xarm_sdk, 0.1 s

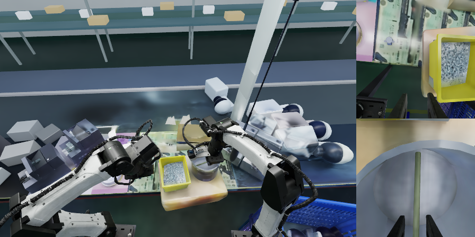R 282 -115 151, 0 13 -99, 98 20 2, 25. L 184 154 237, 39 -6 -92, 19 -97 15, 24. Camera -129 -4 849, 70 5 -71, 5 -100 -2
right.set_servo_cartesian([281.6, -114.8, 151.2, 178.7, -7.3, 101.7])
right.set_gripper_position(228)
left.set_servo_cartesian([184.3, 154.1, 237.3, 170.9, -21.5, 14.6])
left.set_gripper_position(220)

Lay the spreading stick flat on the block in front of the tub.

right.set_servo_cartesian([284.0, -114.9, 151.7, 176.7, -6.3, 101.5])
right.set_gripper_position(0)
left.set_gripper_position(230)
